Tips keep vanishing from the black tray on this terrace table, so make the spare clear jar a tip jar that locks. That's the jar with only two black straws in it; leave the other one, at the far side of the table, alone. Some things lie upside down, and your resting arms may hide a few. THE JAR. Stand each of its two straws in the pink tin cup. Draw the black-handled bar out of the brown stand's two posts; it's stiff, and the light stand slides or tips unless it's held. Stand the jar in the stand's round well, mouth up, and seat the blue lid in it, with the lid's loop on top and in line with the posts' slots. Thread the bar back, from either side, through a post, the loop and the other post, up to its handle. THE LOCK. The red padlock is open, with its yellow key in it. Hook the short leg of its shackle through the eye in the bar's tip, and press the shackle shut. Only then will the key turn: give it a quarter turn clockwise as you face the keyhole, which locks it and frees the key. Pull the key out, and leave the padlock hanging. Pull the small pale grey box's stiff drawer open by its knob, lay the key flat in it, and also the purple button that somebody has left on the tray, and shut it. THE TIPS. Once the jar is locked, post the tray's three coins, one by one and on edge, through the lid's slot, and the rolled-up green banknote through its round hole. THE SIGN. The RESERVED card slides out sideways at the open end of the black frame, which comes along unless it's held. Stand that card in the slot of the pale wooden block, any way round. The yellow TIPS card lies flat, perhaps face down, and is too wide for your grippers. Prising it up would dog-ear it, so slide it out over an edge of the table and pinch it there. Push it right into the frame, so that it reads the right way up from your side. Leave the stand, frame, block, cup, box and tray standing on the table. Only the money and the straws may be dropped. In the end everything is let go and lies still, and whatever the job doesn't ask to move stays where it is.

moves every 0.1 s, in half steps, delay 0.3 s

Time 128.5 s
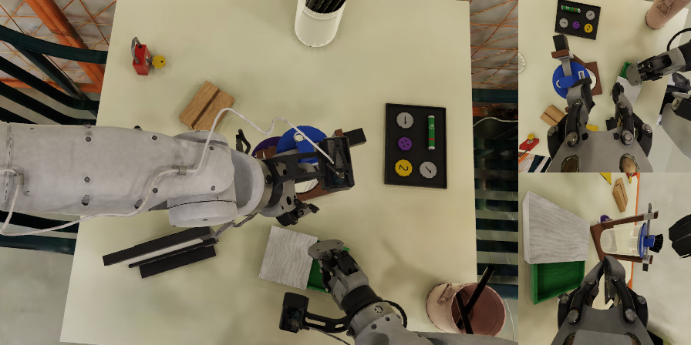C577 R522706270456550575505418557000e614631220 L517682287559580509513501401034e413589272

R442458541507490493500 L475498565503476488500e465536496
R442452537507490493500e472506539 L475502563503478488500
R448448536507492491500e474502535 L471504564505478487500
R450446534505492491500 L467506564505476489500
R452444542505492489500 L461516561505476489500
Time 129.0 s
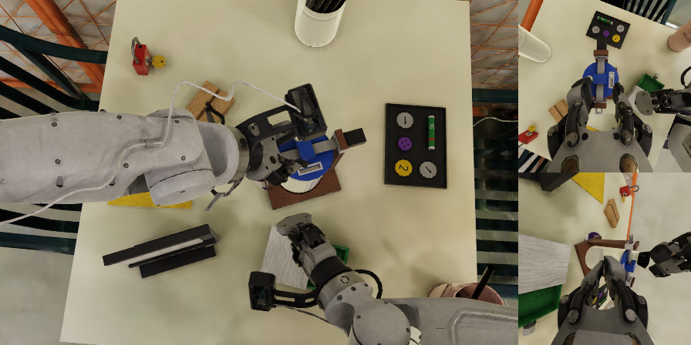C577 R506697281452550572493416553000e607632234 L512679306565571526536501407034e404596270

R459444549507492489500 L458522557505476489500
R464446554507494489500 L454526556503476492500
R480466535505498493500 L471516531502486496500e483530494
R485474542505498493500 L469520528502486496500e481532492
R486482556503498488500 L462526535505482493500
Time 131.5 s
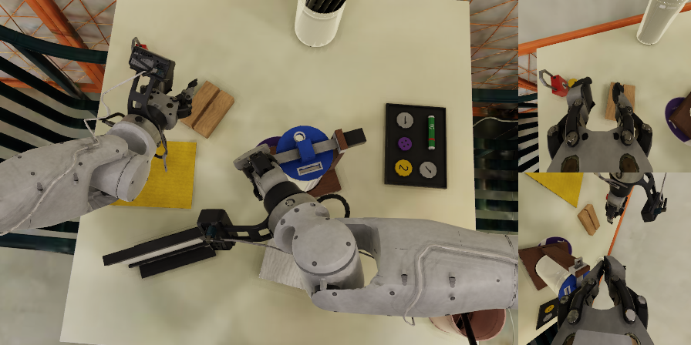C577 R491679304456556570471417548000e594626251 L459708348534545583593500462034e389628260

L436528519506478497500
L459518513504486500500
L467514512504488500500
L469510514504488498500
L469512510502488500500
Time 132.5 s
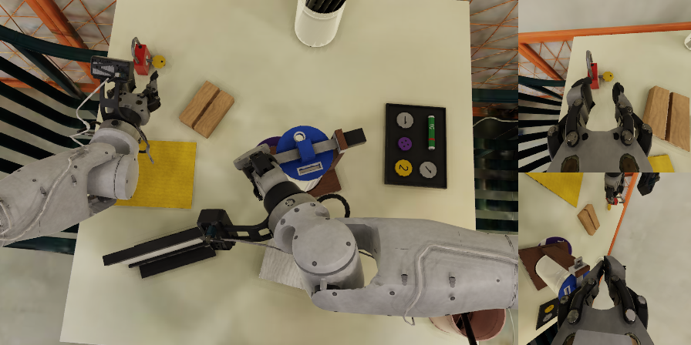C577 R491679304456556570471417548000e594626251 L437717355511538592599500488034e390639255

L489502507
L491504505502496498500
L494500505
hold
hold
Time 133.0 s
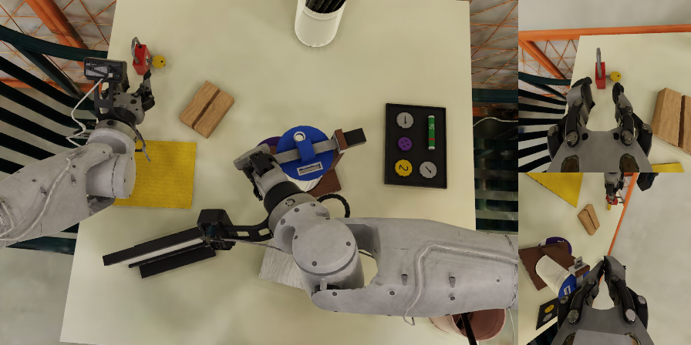C577 R491679304456556570471417548000e594626251 L433718356508537593600500492034e390641254

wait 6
L501508510
L502516518
L501520522
L499520522
L499516522
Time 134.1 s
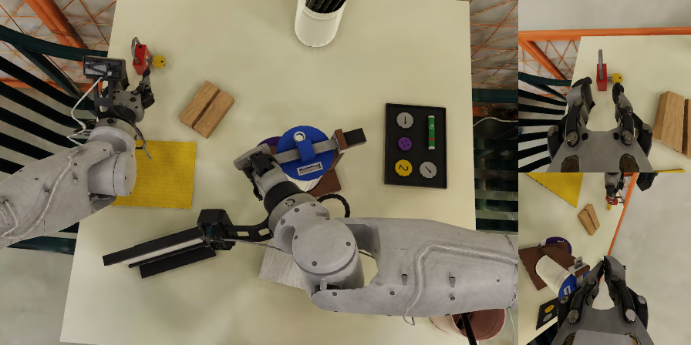C577 R491679304456556570471417548000e594626251 L433719358507536593600499493034e392642255

L498512520
L501510522
L501510522
L499506512500500502466
L498504502500500502466
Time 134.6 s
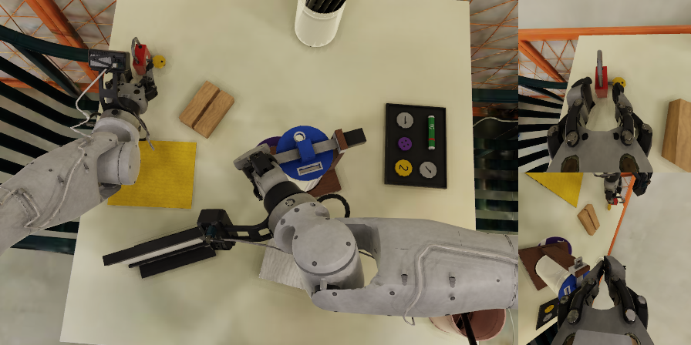C577 R491679304456556570471417548000e594626251 L433723363507536593600499493034e398644256

L500502500498500500478
L500502498498500500478
L500502498498502500478
L500474498
L500444498
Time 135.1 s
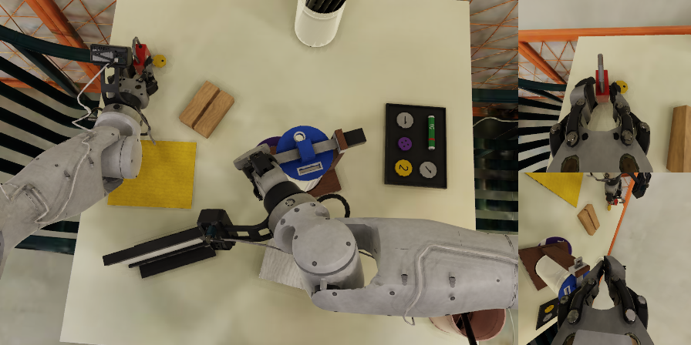C577 R491679304456556570471417548000e594626251 L433723366507536593600500493024e401646257

L513440486502514500490
L527456471504528500490
L534478450500534502490
L540484443500534502490
L531488458500524500490e467490480
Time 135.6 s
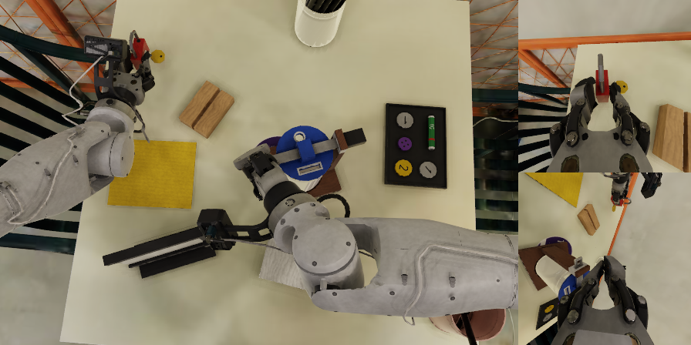C577 R491679304456556570471417548000e594626251 L435715364513536592599499486024e393639257

L529490456500522500490e471494479
L534488446500526498490
L534490446500524498490
L532486448500524500490
L538484441500528500490
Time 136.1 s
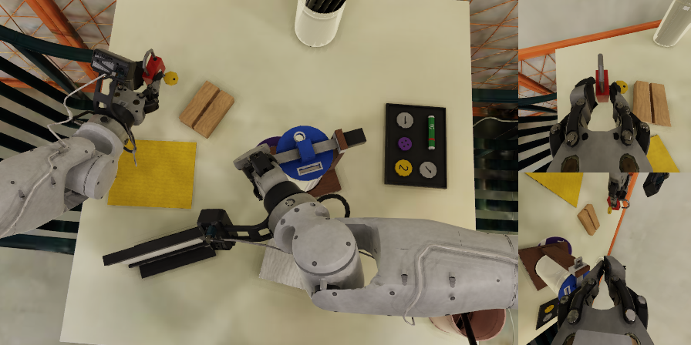C577 R491679304456556570471417548000e594626251 L443712354533536587593500464024e385635253

L536486442500526500490
L536486442500524500490
L537484439500526500490
L539484437500526498490
L537484437500526498490e482494482
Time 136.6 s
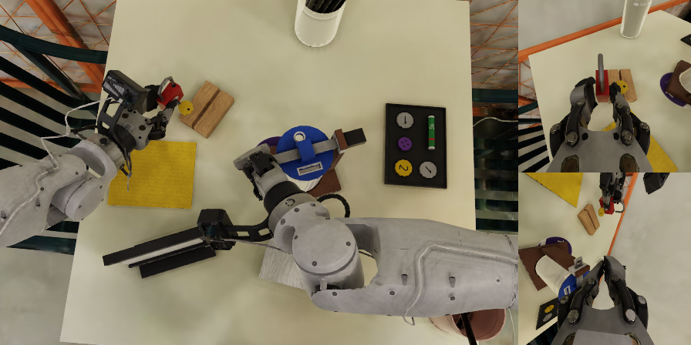C577 R491679304456556570471417548000e594626251 L452709339553536577582500443024e379630250

L537484435500526500490e482494480
L535484438500526500490
L522488461500516498490
L520488463500516500490
L528486446500522500490
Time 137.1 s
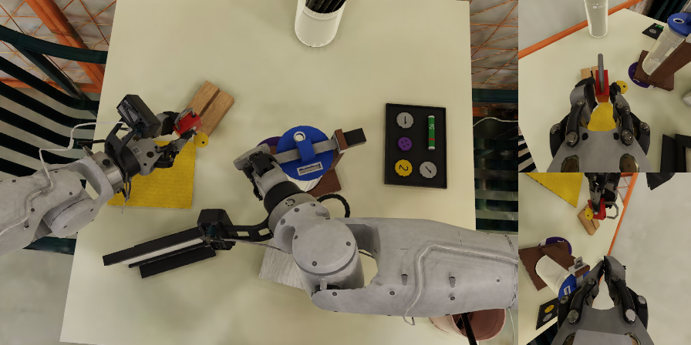C577 R491679304456556570471417548000e594626251 L463705322571536560565499424024e374627246

L535484438500526500490
L533484436500528500490
L533482438500528500490
L530484446500524500490
L530486460502520500490e498502498
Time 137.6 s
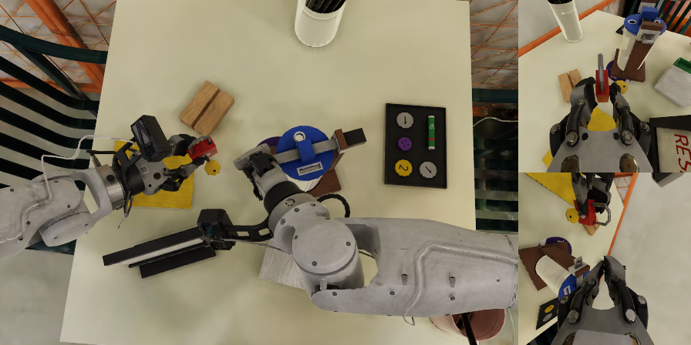C577 R491679304456556570471417548000e594626251 L470703310580536547551499414024e373625245

L529490471502518500490e502504500
L526490479500514500490
L517494488500508500490
L516494498
L518496502
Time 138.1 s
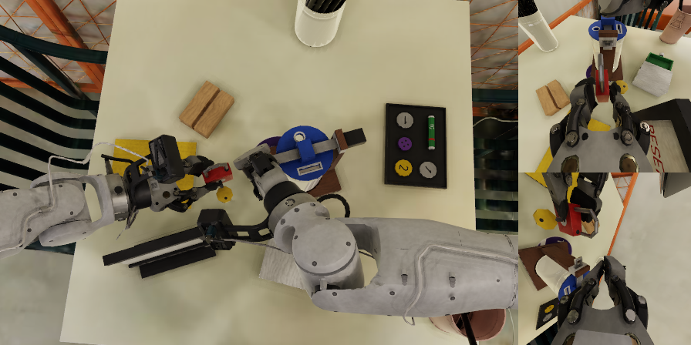C577 R491679304456556570471417548000e594626251 L478699298589536529531499405024e372624245

L519496506
L515498506
L515498506
L515498506
L513498505
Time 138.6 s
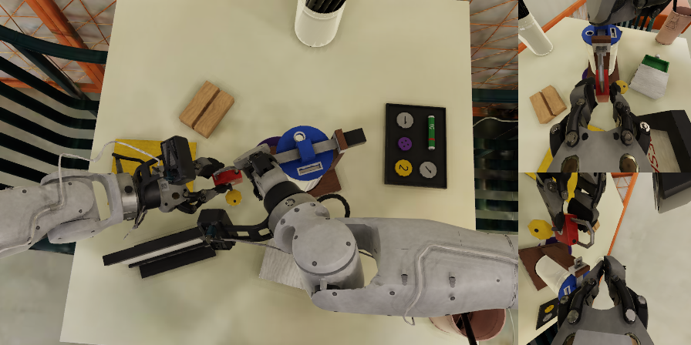C577 R491679304456556570471417548000e594626251 L482699297589536526529499404024e374625247

L506498503
hold
hold
hold
L506498503500502500490
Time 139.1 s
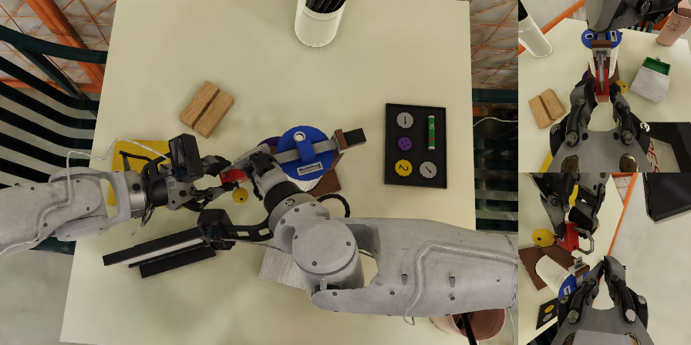C577 R491679304456556570471417548000e594626251 L485699298590536526529499404024e376626249

L511498505500504498490
L513496507
L513496507500504498490
L517498504
L517498506
L517498504
L515498504
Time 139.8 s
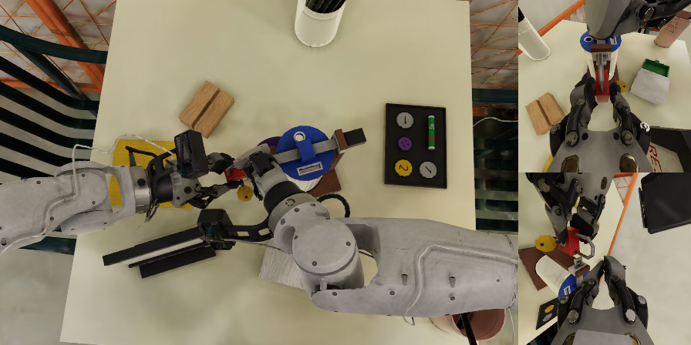C577 R491679304456556570471417548000e594626251 L487699299590535524526498404024e377626250

L511498505
L511500505
L513500505
L512498503
L506498501
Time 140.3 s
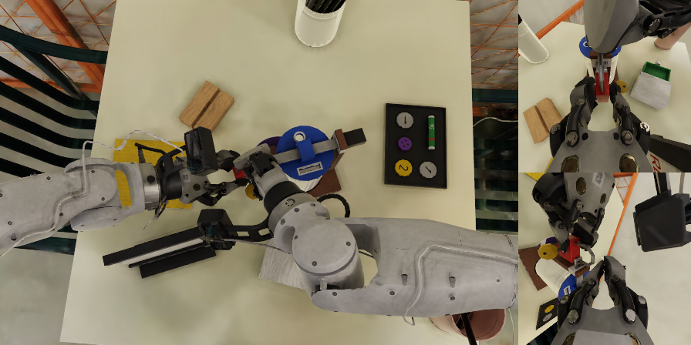C577 R491679304456556570471417548000e594626251 L491698300591535524526498403024e380627253

hold
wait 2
L498502502
L498504502
L498506500
L500508496
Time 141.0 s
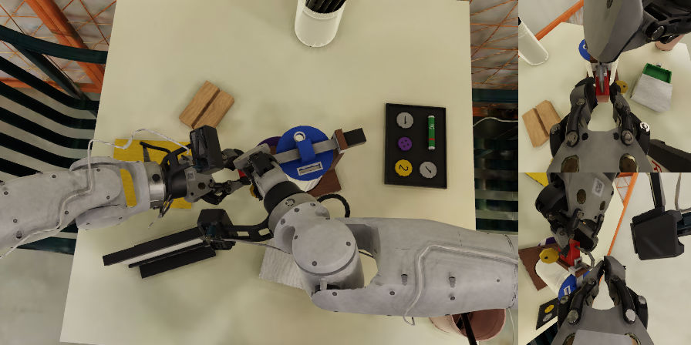C577 R491679304456556570471417548000e594626251 L493698301591535524526499403024e381628253

L500512496
L499514494
L499514494
L497512494
L497512494
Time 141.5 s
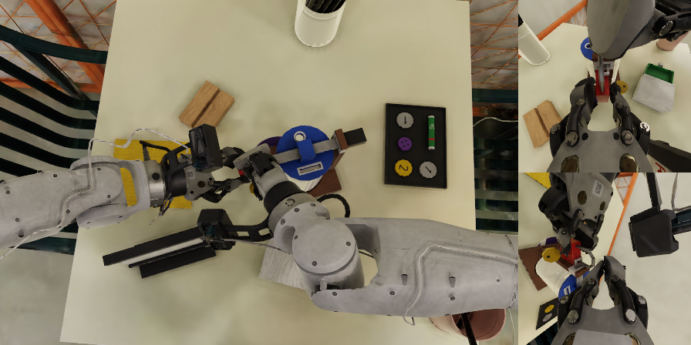C577 R491679304456556570471417548000e594626251 L493699302591534524526499403024e381628254

L497512492
L497512492
L497512494
L497512494
L497512492
L497512492
L497512494
L497512494
L497512492
L497512492
L497508492
L497504492
L497500492
L497496492
L499496494
L500498496
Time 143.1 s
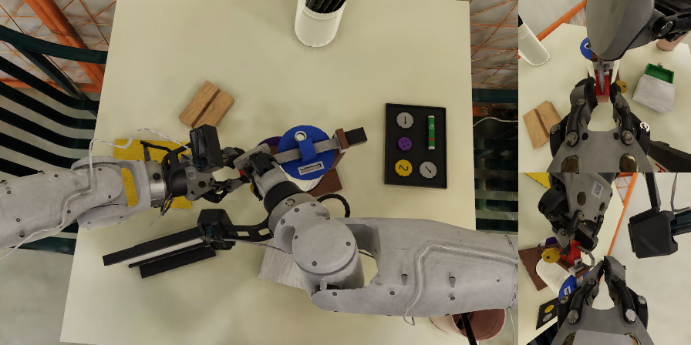C577 R491679304456556570471417548000e594626251 L493699302591534524526499403024e381628254

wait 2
L500502498
L502502500
L502504500
L502506500
L502506498
L500506498
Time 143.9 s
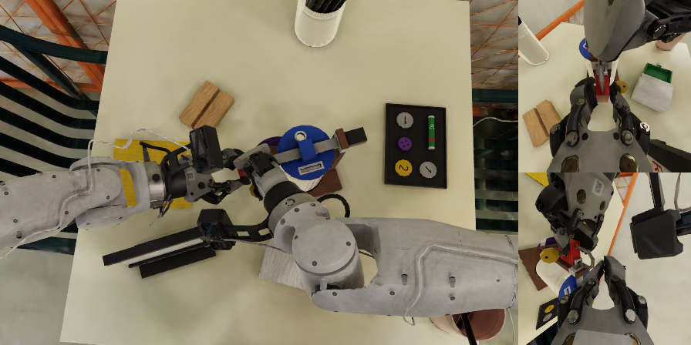C577 R491679304456556570471417548000e594626251 L493698301591535524526499403024e381628253

L500506498
L500506498
L502510496
L502512496
L500510496
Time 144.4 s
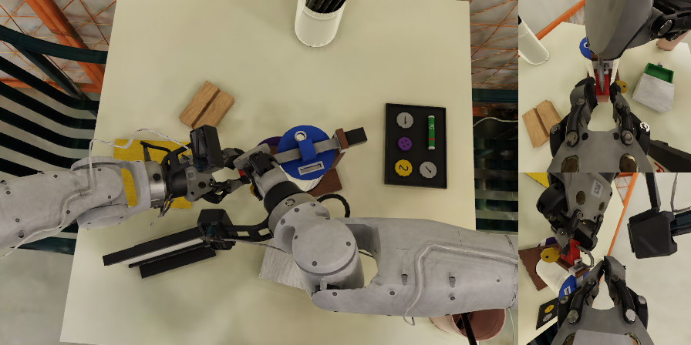C577 R491679304456556570471417548000e594626251 L493699301591535524526499403024e381628254

L500506498
hold
hold
hold
hold
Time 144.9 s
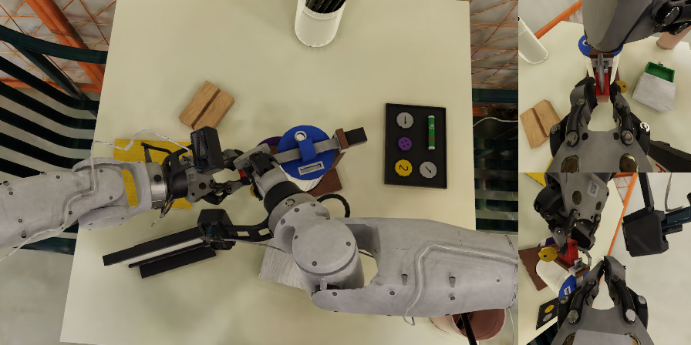C577 R491679304456556570471417548000e594626251 L493700301591535524526499403024e382629254

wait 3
R500510500
R500518502
R500526500500500500500
R498526500
R498524496
R498520496
R498518496
R498516498
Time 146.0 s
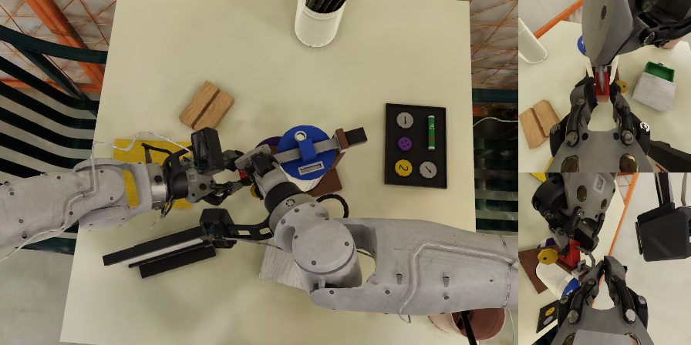C577 R491683305456556571471417547000e593627251 L493701301591535524526499403024e382629254

R498518496
R498520496
R500520496
R500518496
R500514496
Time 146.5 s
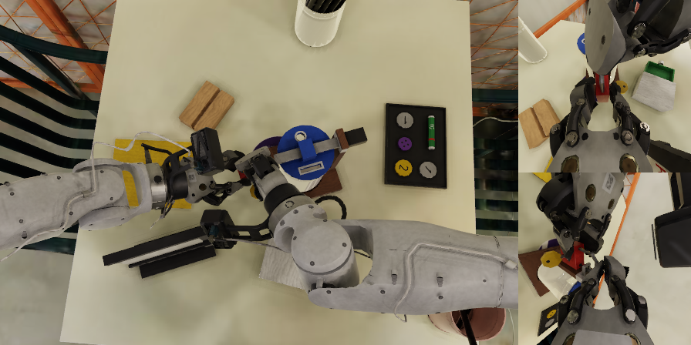C577 R491687305456555571471417547000e593629251 L493701301591535524526499403024e382629254

R498510496
R498506496
R500506496
R500506496
R500506496
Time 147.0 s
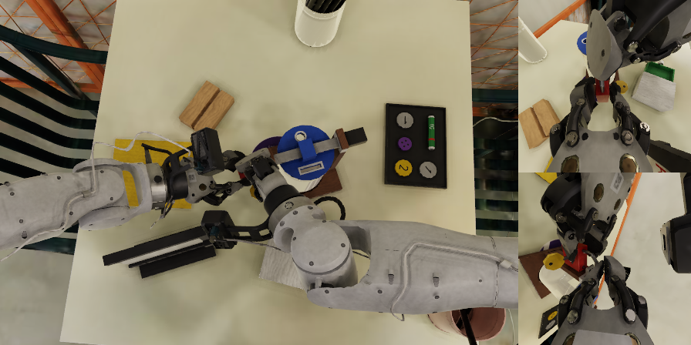C577 R491689305456555571471417547000e593630250 L493701301591535524526499403024e382629254

R500506496
R500506496
R500506496
R500506496
R500506496
R500504496
R500504496
R500504496
R500504496
R500504498
R500504496
R500504496
R500504496
R500504496
R500504498
R504498479
R510492463
R509494455495504511500
R507496459488510521500 L498502502
R504496465485514528540 L496508498
R501492472485516530540 L496508498
R502496480485516530531 L496508498
R502496486485516530511 L496508498
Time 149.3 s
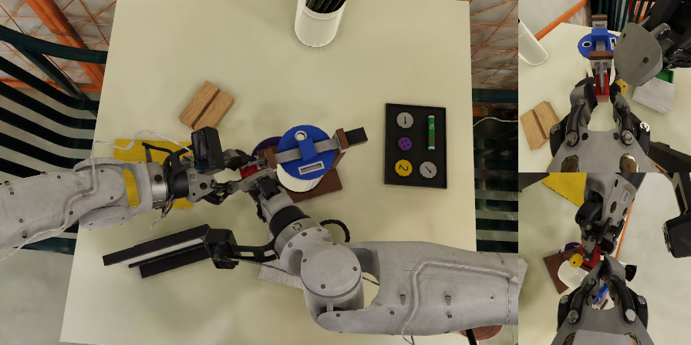C577 R492689296454556569481418553004e596632247 L493700301591534524526499403024e382629254

R507498493485518530500 L496508498
R509498495487518530500e518526464 L496508498
R512498499487518530500e518526464 L496508498
R512500497485520530500 L498506498
R512500501487520530500 L498506498
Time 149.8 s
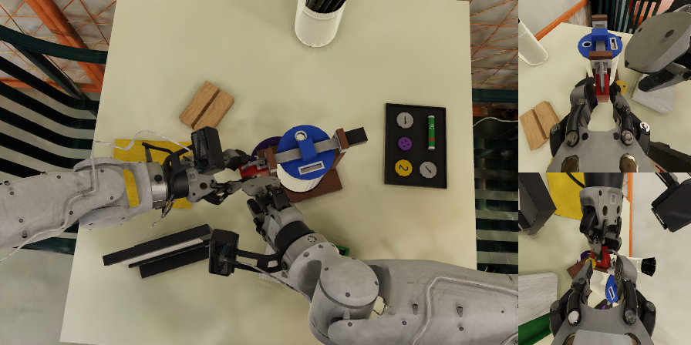C577 R493690291450553568508424565040e600636241 L493700301591534524526499403024e382629254

R510500499489520529500 L498504498
R512504501489522527500
R512506501489522527500
R512504503489522529500
R510506503491522529500
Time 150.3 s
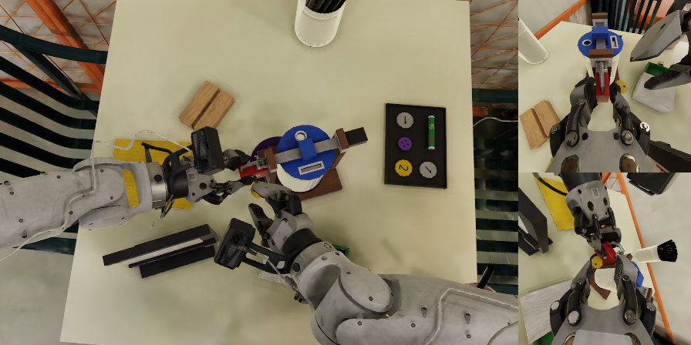C577 R495691289448548570538439570040e603641233 L493700301591535524526499403024e382629254

R510508501493524527500
R508510499491524527500
R504510500491524527500e487544461
R504510502493526525500e483550456
R502514500493528525500
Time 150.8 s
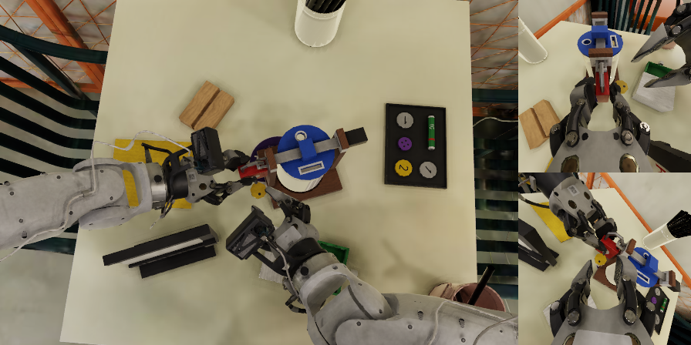C577 R497694288451542577567462564040e603648227 L493701301591535524526499403024e382629254

R500514500493528525500
R496514502493528525500
R495512507494526521500e462556448
R497508506498518514500e468548445
R501510506495516511500
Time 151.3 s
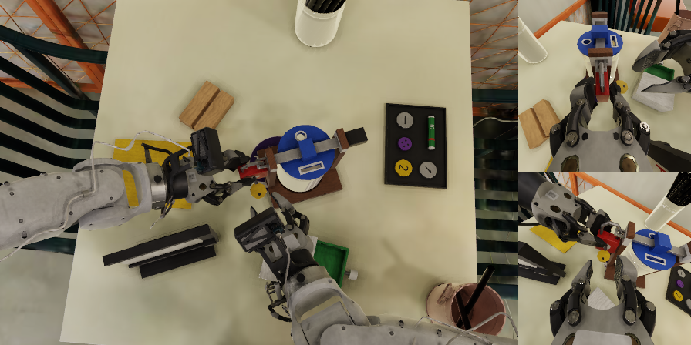C577 R498698287460538583585482549040e599658219 L493701301591535524526499403024e382629254

R499508512497516510500
R496504515499516510500e466532464
R497506512499516510500e462534454
R501506508497512508500
R505500507498506502500
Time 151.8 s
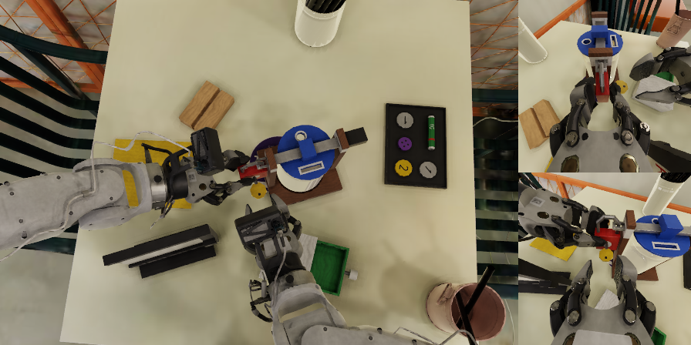C577 R496701288469537588594496535040e591668211 L493701301591535524526499403024e382629254

R505494509e495504491
R505492509e497504490
R505494507
R505492507
R505492507
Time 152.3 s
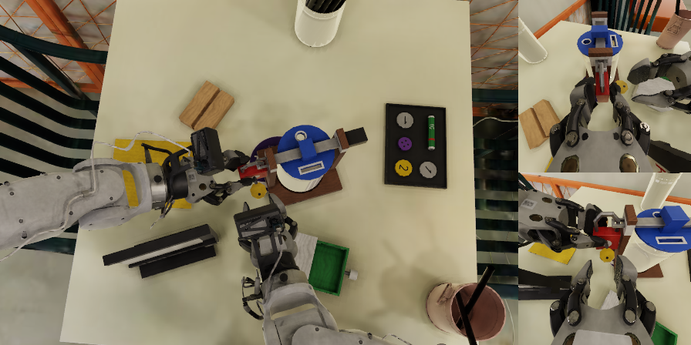C577 R495703288473537589596500529040e586673204 L493701301591535524526499403024e382629254

R505492507
R505492507
R505492507
R505492507
R505492507
R503494506
R502496504
R502496504
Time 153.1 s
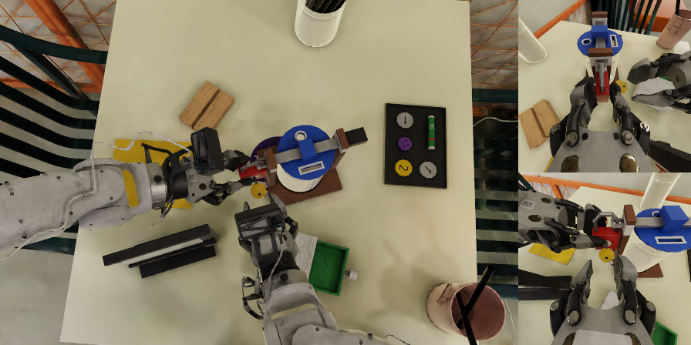C577 R495703289474538589596500528040e585673204 L493701301591535524526499403024e382629254

R500498504
R502498504
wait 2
R499502512
R498504518502500500500
R498504520e481512478
R499504512e480514466
R503508506
R499508508
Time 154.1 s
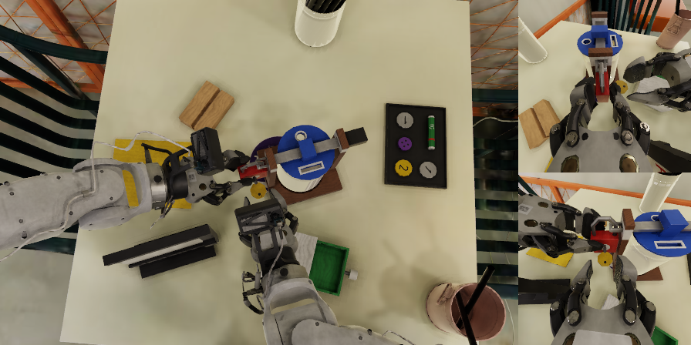C577 R495702291473536589596500529040e585673204 L493701301591535524526499403024e382629254

R498506514502498500500
R498504516e477512474
R501504510e474514467
R502508500496504500460
R500504500498502500460
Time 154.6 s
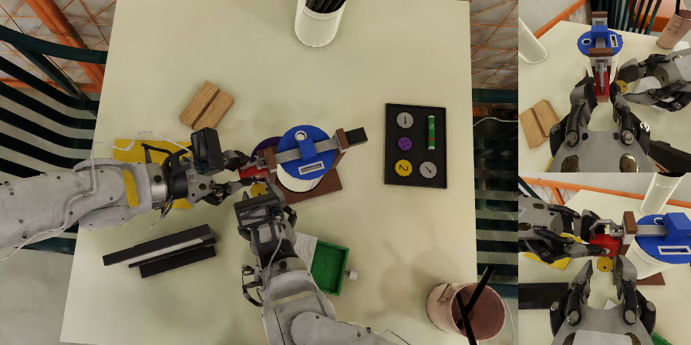C577 R495703294472535590595499530040e581675200 L493701301591535524526499403024e382629254

R500500500500500500472
R500500500500500500472
R500500500500500500472
R500500500496500515490
R500500500491500529490
R502500500490500535490
R502500500490500535490
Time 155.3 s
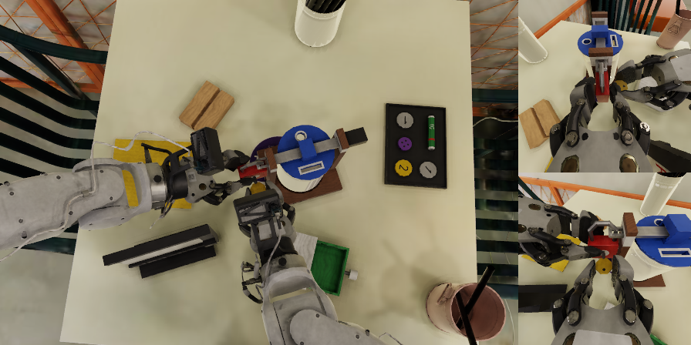C577 R495704295473536590596499529029e579677197 L493701301591535524526499403024e382629254

R502500500494500519490
Re494502487
Re493502491
hold
hold
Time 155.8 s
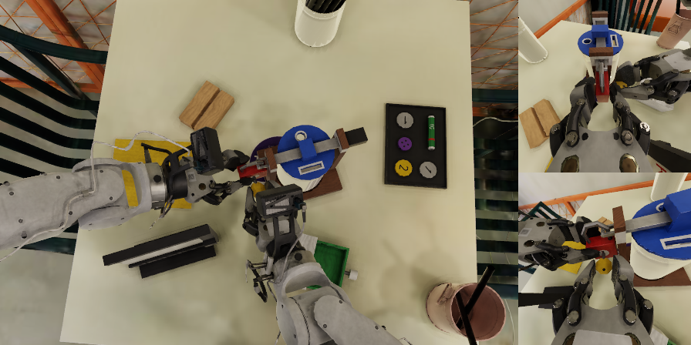C577 R495704295464534587592526529029e579676191 L493701301591535524526499403024e382629254

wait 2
R500500500496500517490
R500498500492500531490
R502498500490500535490
R500498500490500535490
R500500500490500533490
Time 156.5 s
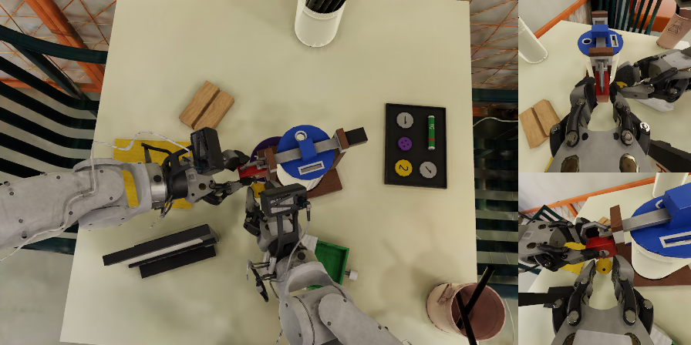C577 R495704295461533586590534528029e578677188 L493701301591535524526499403024e382629254

R500500502490500533490
R500498502488500536490
R502498500488500536490
R502498500490500535490
R500500502490500535490
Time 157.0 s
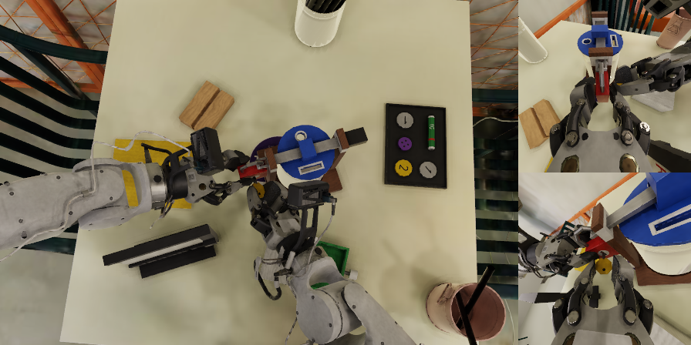C577 R494704295451528583576560524029e577676184 L493701301591535524526499403024e382629254

R500500502490500535490e478504484
R500500502490500535490e478504484
R502498502490500535490
R502498502490500535490
R500498502490500535490
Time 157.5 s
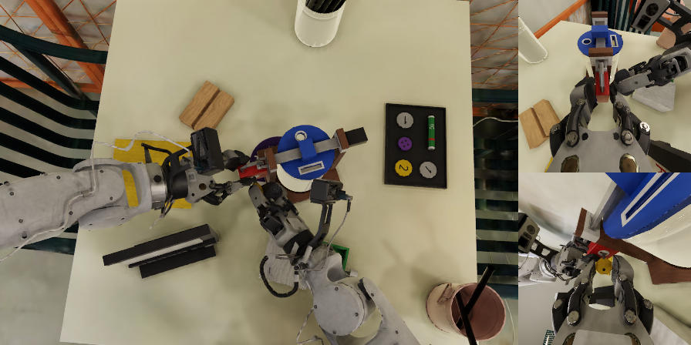C577 R494703295442518580549586516029e574677180 L493701301591535524526499403024e382629254

R500498502490500535490
R500498502490500535490
R500498502490502535490
R500498502490500535490
R502498502490500535490
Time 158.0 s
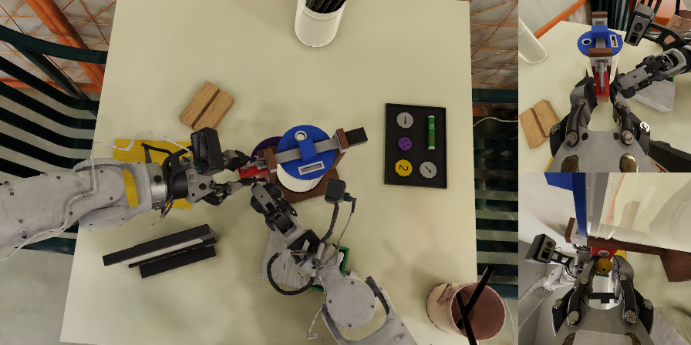C577 R494703295438506578519598507029e571678179 L493701301591535524526499403024e382629254

R502500498496500517490
R503500494500500500490
R506498485
R508498479e499494476
R506500479e497494476
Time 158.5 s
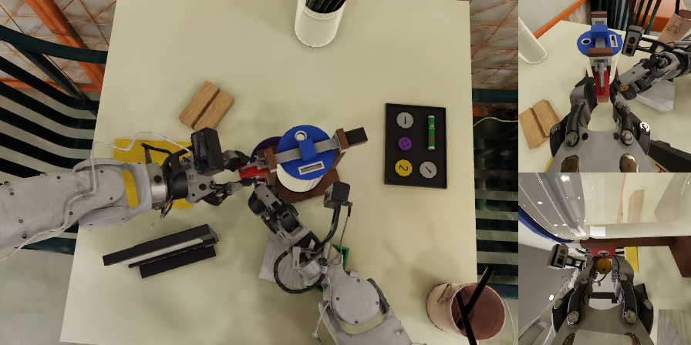C577 R494703294437497578495600500029e568678179 L493701301591535523526498403024e382629254

R505500487
R503500490
R505498489
R504500485
R504500485
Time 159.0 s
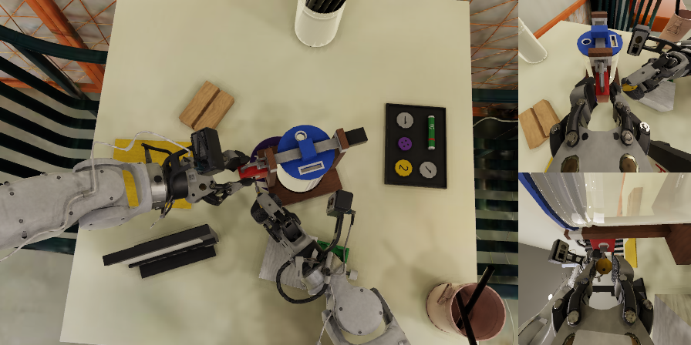C577 R496703290437497578496600500029e568677175 L493701301591535524526499403024e382629254

R505502487
R503500494
hold
hold
hold
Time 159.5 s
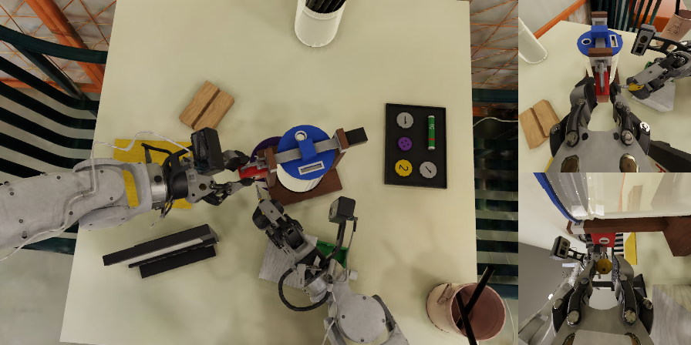C577 R496703287437497578496600500029e569676172 L493701301591535524526499403024e382629254

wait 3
R502472498496496496490 L502502500
R506442495493490495490 L502506502
R508420497496486496490 L504508500
R506446497496490496490 L506506497
R493448505493490495490 L504502498498500500516
R481442510489486493490 L502500498500500500516
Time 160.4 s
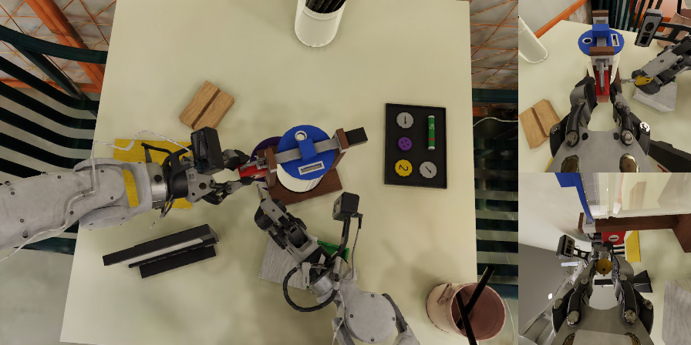C577 R497696287434502575498600496029e573675172 L493701301591535524526499403024e382629254

R478420519491484495490 L502500498500500500514
R487446514496490496490e499508526 L504500498
R474460519489492491490e486518540 L485494492
R456470523476490483490 L468488488
R457462513477492478490 L458484487
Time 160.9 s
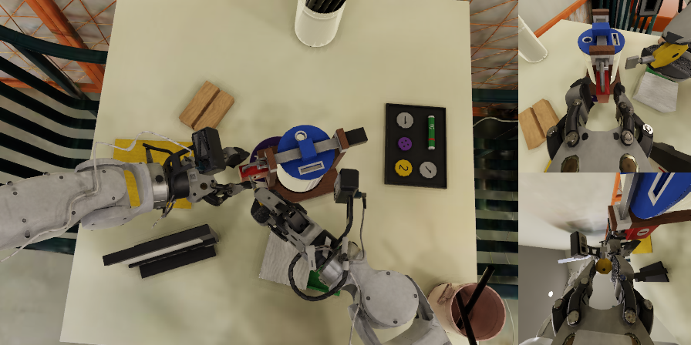C577 R495684288427512567504599486029e578674176 L493702301591535524526499404038e383630254

R470476499479498476490 L460482486
R484496482479500474490 L477488491
R495502474481500472490 L493496495
R507516473482502470490 L504500496
R517526476486502465490 L502500496
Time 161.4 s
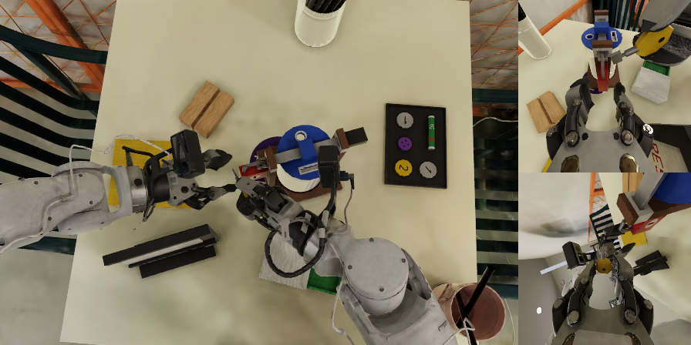C577 R488680289429541557525590465028e576677192 L485699299590535525527498404038e377626250

R535546474483504458490e605412629 L502500496
R545554475483506454490e574416616 L502500496
R554554476486506451490e547428595 L502500496
R554548476489504455490 L502500496
R551540474489504461490
